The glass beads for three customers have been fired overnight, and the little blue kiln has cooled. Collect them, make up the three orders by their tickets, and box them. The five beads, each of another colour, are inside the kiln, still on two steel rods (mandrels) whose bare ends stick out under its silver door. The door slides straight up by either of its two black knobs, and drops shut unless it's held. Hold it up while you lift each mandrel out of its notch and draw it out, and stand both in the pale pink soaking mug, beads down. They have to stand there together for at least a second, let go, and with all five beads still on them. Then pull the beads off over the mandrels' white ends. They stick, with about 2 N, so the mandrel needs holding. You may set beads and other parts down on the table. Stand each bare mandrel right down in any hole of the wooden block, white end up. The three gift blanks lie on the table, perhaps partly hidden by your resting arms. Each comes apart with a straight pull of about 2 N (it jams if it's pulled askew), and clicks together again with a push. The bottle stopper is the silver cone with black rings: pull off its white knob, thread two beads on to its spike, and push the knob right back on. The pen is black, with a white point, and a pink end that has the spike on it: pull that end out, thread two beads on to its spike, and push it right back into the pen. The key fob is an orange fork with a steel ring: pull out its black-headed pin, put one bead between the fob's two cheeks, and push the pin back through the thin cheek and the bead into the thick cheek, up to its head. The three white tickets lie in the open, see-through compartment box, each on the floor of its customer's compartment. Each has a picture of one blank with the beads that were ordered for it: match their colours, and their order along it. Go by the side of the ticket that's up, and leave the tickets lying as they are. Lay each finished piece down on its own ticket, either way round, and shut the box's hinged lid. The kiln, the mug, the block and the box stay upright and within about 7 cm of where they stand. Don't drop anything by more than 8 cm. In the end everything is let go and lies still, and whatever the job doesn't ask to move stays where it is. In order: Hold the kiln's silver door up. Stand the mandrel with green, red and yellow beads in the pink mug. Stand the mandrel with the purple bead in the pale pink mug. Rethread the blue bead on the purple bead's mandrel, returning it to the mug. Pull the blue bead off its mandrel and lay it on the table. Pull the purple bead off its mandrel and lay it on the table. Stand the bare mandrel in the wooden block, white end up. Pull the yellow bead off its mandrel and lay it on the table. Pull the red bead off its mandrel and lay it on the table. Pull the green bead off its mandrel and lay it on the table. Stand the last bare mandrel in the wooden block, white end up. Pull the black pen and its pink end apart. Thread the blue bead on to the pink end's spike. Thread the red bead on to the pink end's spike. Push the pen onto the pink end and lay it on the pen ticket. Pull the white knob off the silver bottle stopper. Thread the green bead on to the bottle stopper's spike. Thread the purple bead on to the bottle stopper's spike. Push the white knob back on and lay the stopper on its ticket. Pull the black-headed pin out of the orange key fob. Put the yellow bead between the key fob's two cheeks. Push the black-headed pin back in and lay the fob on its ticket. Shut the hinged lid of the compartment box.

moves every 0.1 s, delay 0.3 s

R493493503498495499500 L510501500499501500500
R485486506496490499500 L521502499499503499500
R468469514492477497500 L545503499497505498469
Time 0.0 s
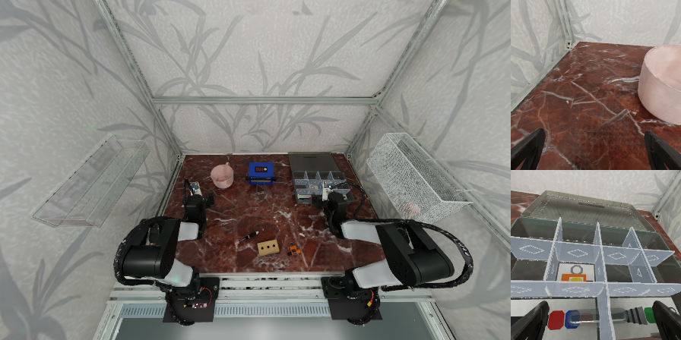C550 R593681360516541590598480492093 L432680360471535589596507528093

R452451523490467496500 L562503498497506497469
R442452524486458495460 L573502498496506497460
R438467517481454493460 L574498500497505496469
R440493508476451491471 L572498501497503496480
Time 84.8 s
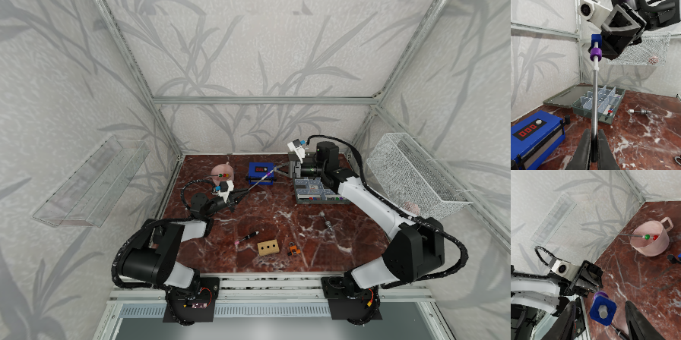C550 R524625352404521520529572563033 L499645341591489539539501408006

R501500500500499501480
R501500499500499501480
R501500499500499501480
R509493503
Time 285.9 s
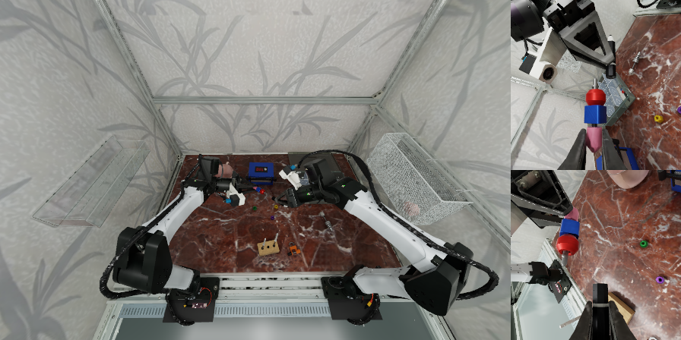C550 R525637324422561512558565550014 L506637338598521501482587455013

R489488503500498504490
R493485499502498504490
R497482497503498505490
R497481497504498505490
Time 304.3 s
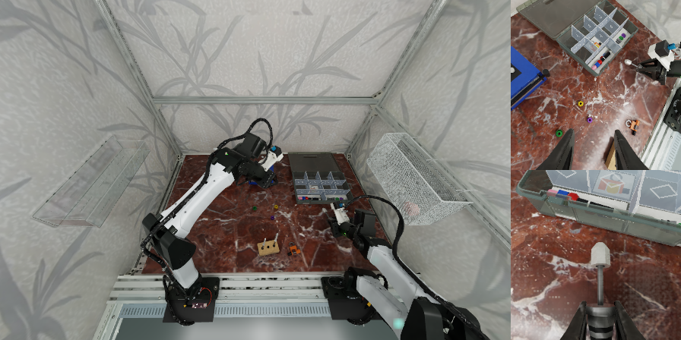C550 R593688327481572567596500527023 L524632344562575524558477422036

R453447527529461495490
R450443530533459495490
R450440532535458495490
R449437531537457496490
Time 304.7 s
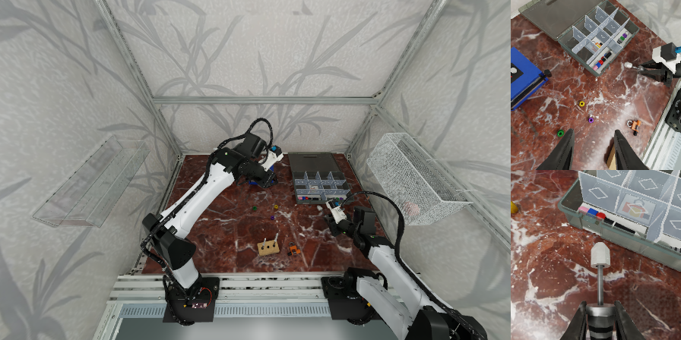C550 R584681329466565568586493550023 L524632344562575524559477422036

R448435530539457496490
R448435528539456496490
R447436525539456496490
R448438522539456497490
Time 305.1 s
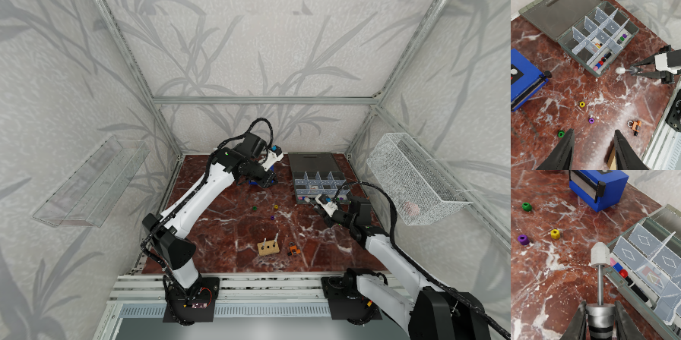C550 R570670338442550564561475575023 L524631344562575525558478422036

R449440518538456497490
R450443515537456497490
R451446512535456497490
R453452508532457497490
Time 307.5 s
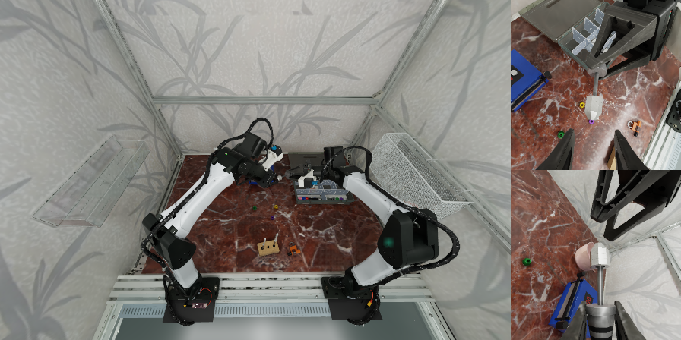C550 R538637354404525512485417554023 L524631344562574525558478422036

hold
L504504503500501499500
L508506505500503498500
L510508507500503497500
L508507505500503498500
L507505504501503498500
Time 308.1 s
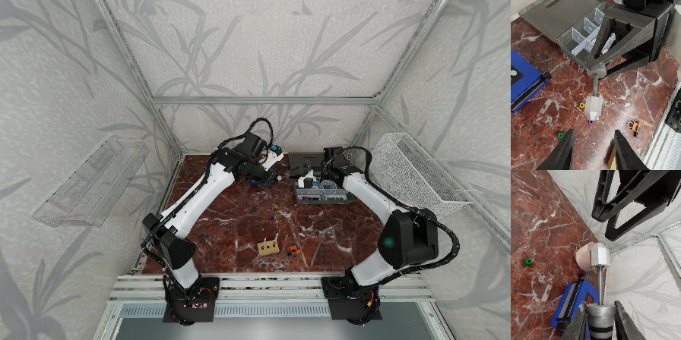C550 R538637353404525512485418555023 L525632345563574524557477421036

L506505504501503499500
L506506505501503499500
L506508505501503499500
L507506505501503499500
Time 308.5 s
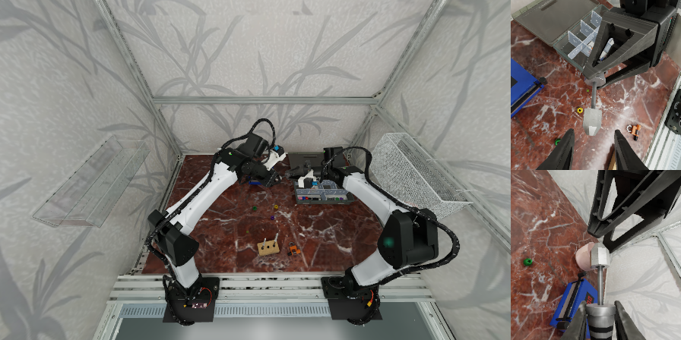C550 R538637353404525512485418555023 L528633346565572523555476420036

L505503504501502499500
L503503502
L501501501
hold
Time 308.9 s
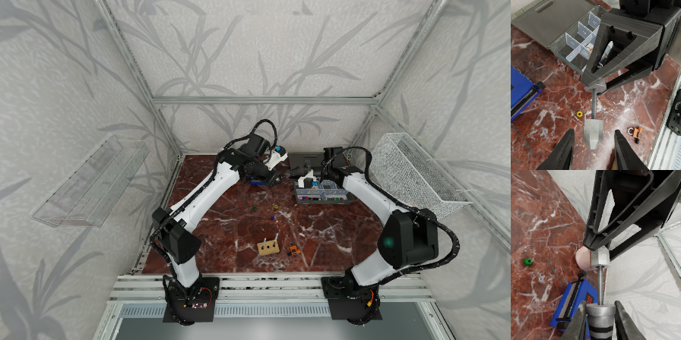C550 R538637353404525512485418555024 L530635347566572521553476419036

hold
L500499500501501499463
L500499500501501499463
L500500500501501500482
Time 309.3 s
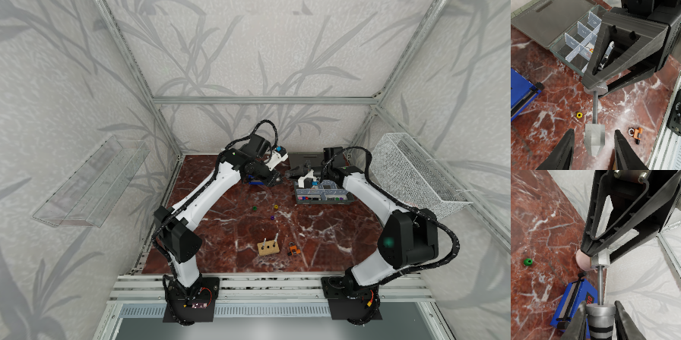C550 R538637353404525512485418555024 L530636348566572521552475419027

L500500500501500500482
L500500500500500500482
R501501501501500499490 L498501499
R502501503501501498490 L497501498499499501490
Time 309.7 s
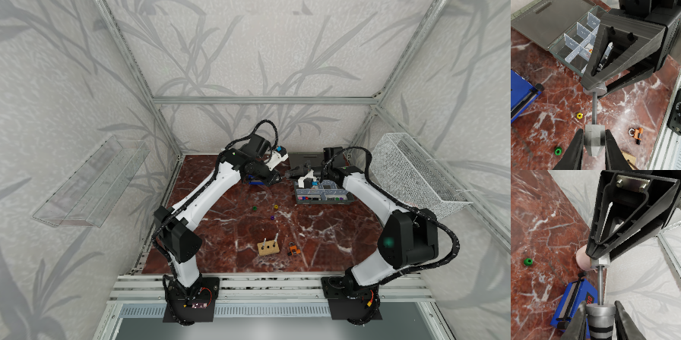C550 R538637353404525512485418555024 L530635348566572521552476418019

R503502504 L496502497
R503501505501503498490 L495501497498499502490
R503501506500503498490 L494501496498499502490
R504501507500504498490 L493500495498499502490
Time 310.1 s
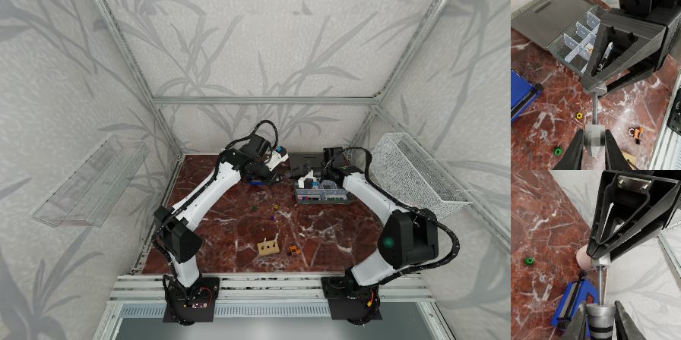C550 R538638353404525511485417554024 L530636347566572521552476418019

R503500506500503498490 L492500494498499502490
R503500506500503498490 L491500493498499502490
R503500505500503498490 L490499492
R502499505 L488498491
R501498504501502499490 L485496490499499501490
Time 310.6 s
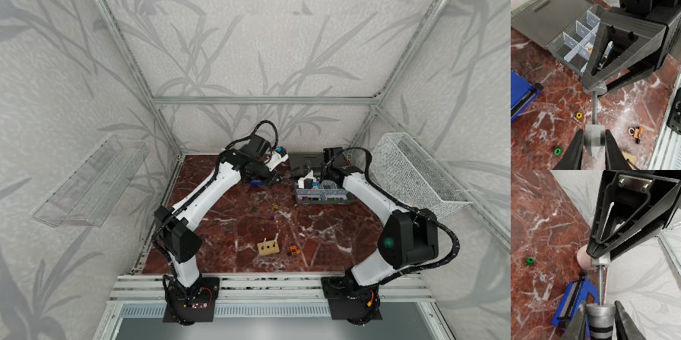C550 R538638353404526511484418555024 L530636347566572520552475418019

R500497503502501500490 L483495489
R499496502 L485494489
R498495501 L487493490500500500490
R498495500501499501490 L487493490
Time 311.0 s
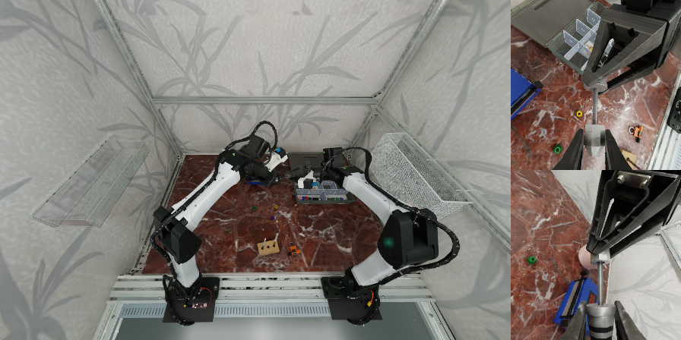C550 R538639353405527512484418556024 L528636346566572520552475418019

R498495499 L487493491
R498495499 L488493493
R498495499 L490496494
R498495500 L491498495
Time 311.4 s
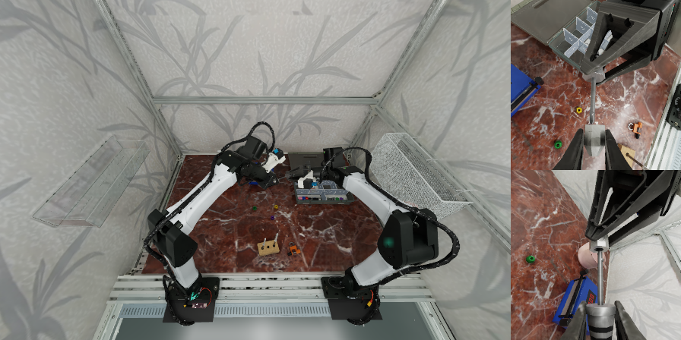C550 R538638353404527512484418555024 L527635345566572520551476418019

R499495500 L491498495
R499495500 L491498495
R499495500 L492498495
R499495500 L495499496
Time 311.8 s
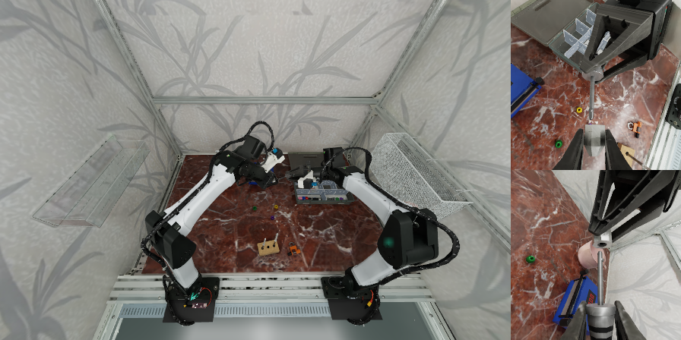C550 R538638353404527512484418555024 L526635345567572520551476418019

R499495500 L498500497
R499495500 L499502499
R499496500 L500502500
R499497499
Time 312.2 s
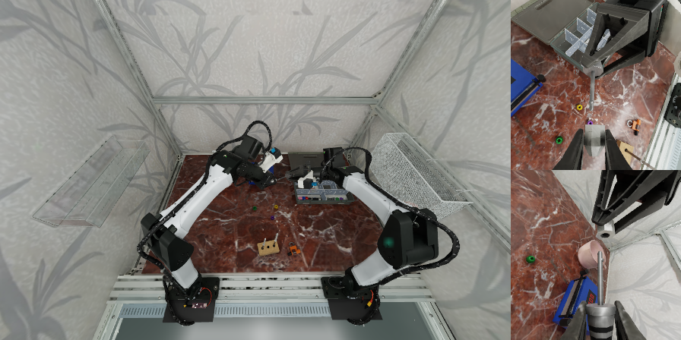C550 R538638354404527512484418555024 L524634343566572520552476418018

R499498499
R499498499
R499498499
R499498499
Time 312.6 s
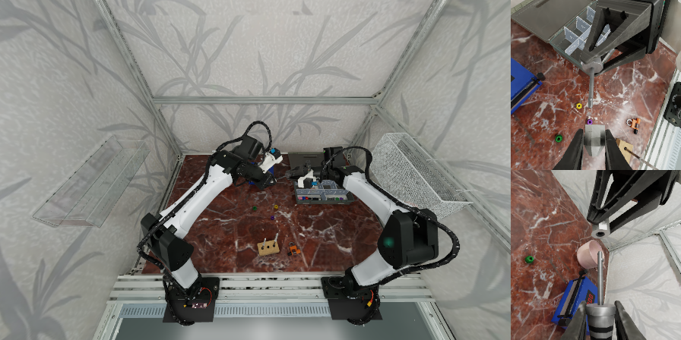C550 R538637354404526512484418555024 L524634343566572520552475418018

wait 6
L490501495501500500490
L480502490
L478523486505507499490
L482536486510514496490
L489555487514521494490
L496563492517524493490
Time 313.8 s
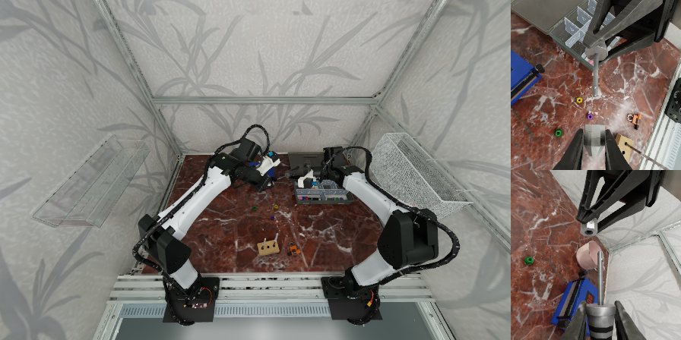C550 R538637354404526512484418555024 L519639341564574519553475419018

L499563496520526491490
L501559497523528489490
L502557498524528488490
L502561498523529489490
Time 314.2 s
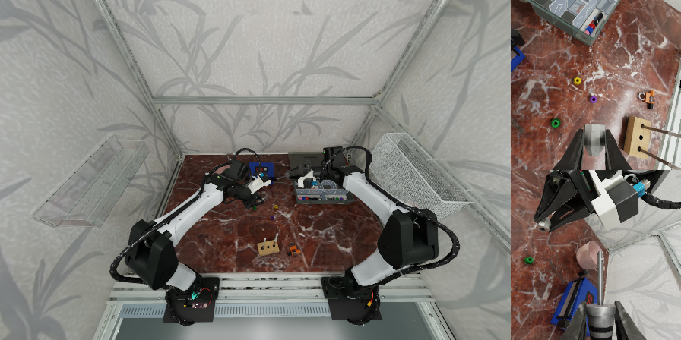C550 R538637354404526512484418555024 L512664333567574509537478410018

L503559499519525491490
L503553500516520492490
L506537502513514492490
L507527504510509493490
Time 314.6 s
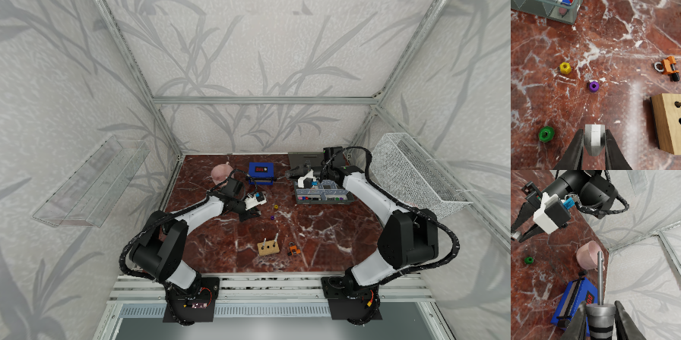C550 R538637354404526512484418555024 L509687330573568502513489401018

L507518504507506494490
L505514503504504495490
L504509500502503496490
L502507498500502497490
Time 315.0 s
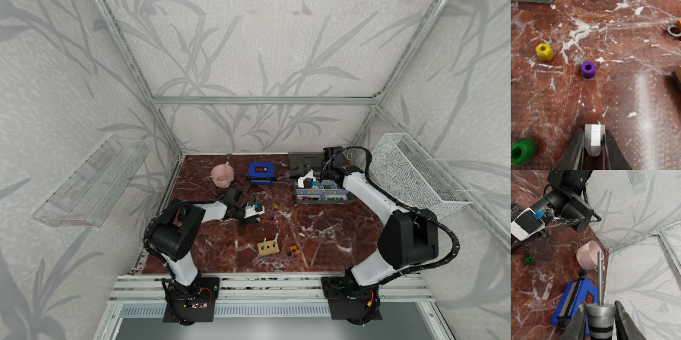C550 R538637354404526512484418555024 L510698330576565501503499400018

L500507496
L500507495
L500507495497501500490
L500507494497501500490
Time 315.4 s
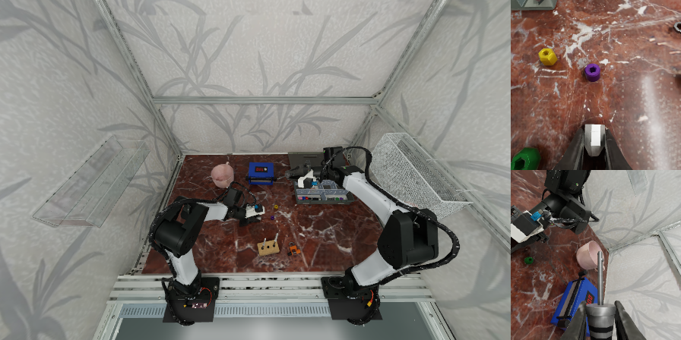C550 R538637354404526512484418555024 L511698332578563503501503400018

L499507494497501500490
L498507495497501501490
L498507495497500501490
L497507495497500502490
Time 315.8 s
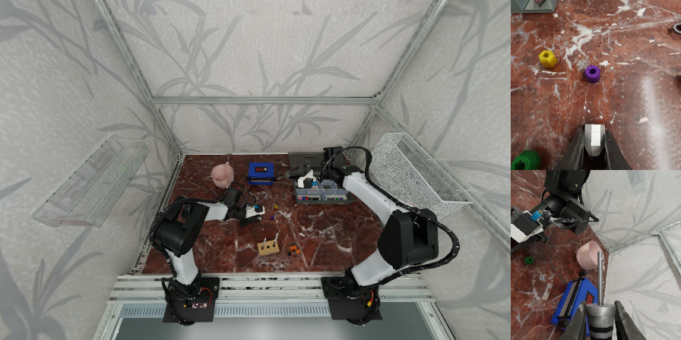C550 R538637354404526512484418555024 L511698331579561502500503400018

L497507496497500503490
L497506496498499503490
L497506496497499503490
L498504497497499503514
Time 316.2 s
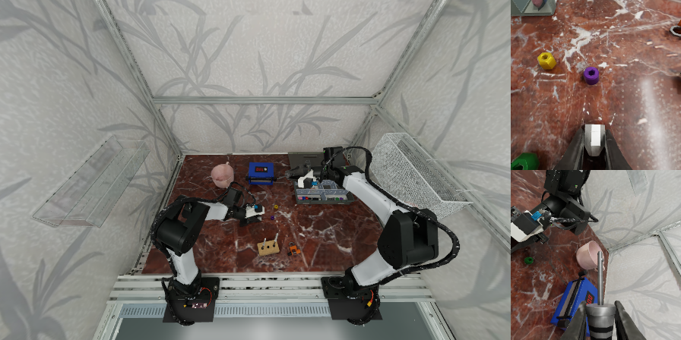C550 R538637354404526512484418555024 L511698331580560501500503400018

L499502498498499503500
L500500500498499503523
L501498502498499503511
L500485502498499503506
L500472502
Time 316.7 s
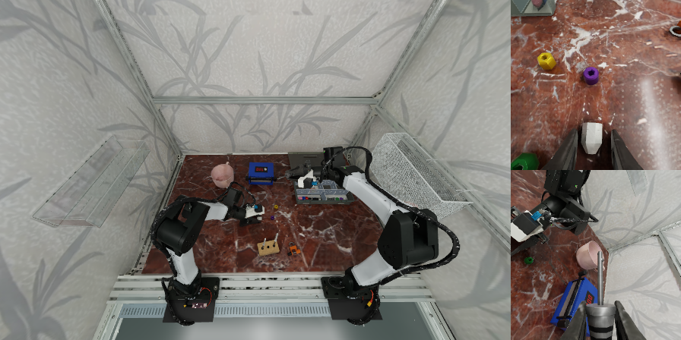C550 R538637354404526512484418555024 L511698331580560501500502400036

L501464502
L502457504503499500500
L503453514505498503500
L502452522506497507500
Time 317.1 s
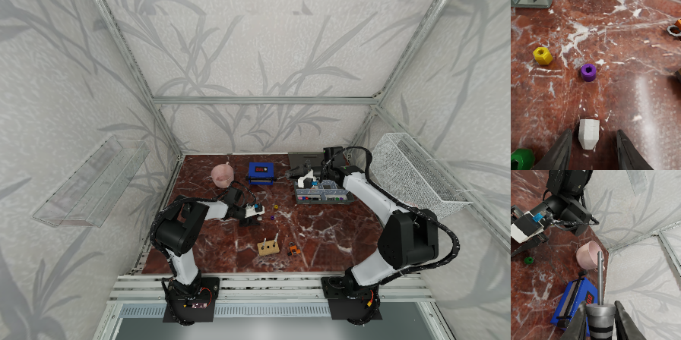C550 R538637354404526512484418555024 L509698329576564497501495400041

L498457529505493518506
L492464529503490527506
L489475530502487535500
L486486531500485539500
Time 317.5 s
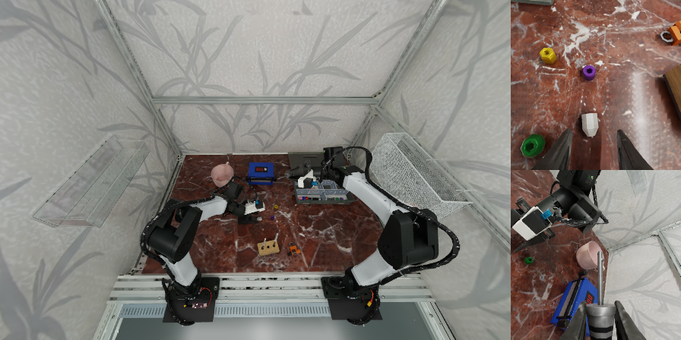C550 R538637354404526512484418555024 L508690332569572498504494400044

L484502529498485535500
L482511525498486530500
L485511517500490518500
L492507513503493509500
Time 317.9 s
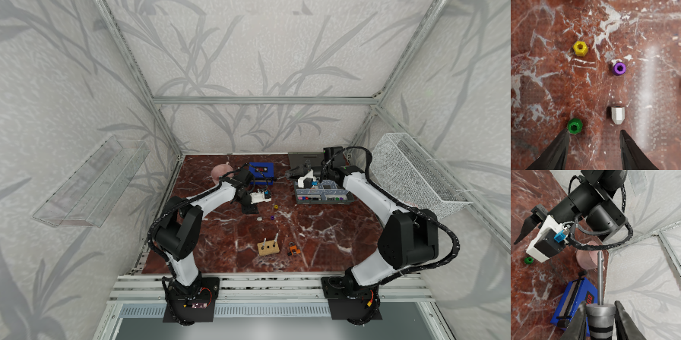C550 R538637354404526512484418555024 L507687341540592502514497401047

L500503512506496502500
L505503513507497499500
L507506513506498497500
L509506513506498496500
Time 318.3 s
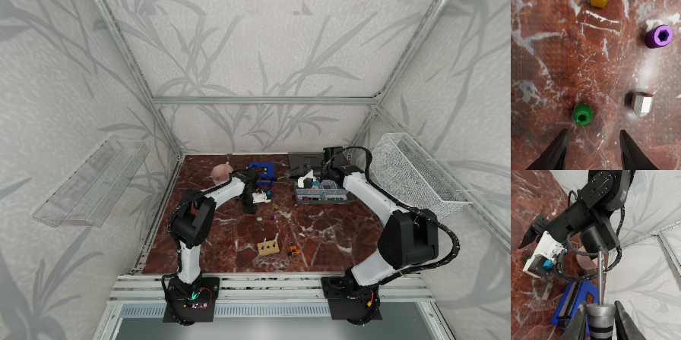C550 R538637354404526512484418555024 L502695342522598500521495402047

L510504514507498496500
L511502514507498495500
L511501514507498495500
L510501513507498496500
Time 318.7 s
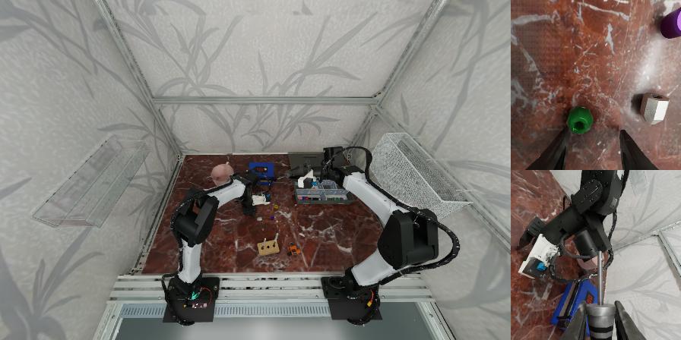C550 R538637354404526512484418555024 L501699342521598499521495402047

L509501513506498496500
L509501512506498496500
L509501511505499497500
L509501511505499497500
